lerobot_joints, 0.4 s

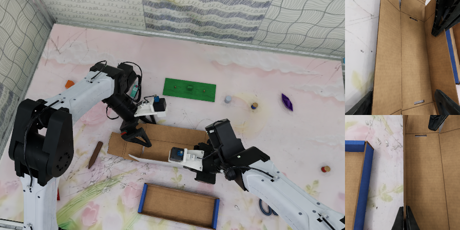R joints 33 105 60 -25 -30 -51, 271 -22 40, -4 58 -81, 100 1 -4, 3. L joints -12 135 100 -71 44 73, 355 107 35, -36 -65 -66, -88 1 48, 87. Camera 150 12 767, 35 4 -94, 15 -99 1
{"right_j1.pos": 33.1, "right_j2.pos": 105.4, "right_j3.pos": 60.0, "right_j4.pos": -24.7, "right_j5.pos": -30.0, "right_j6.pos": -51.2, "right_grip.pos": 3, "left_j1.pos": -11.6, "left_j2.pos": 134.8, "left_j3.pos": 100.5, "left_j4.pos": -71.4, "left_j5.pos": 43.7, "left_j6.pos": 73.4, "left_grip.pos": 99}

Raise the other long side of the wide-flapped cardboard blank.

{"right_j1.pos": 32.6, "right_j2.pos": 106.5, "right_j3.pos": 61.4, "right_j4.pos": -25.9, "right_j5.pos": -30.7, "right_j6.pos": -51.6, "right_grip.pos": 0, "left_j1.pos": -13.0, "left_j2.pos": 124.8, "left_j3.pos": 89.7, "left_j4.pos": -65.1, "left_j5.pos": 42.4, "left_j6.pos": 70.3, "left_grip.pos": 100}
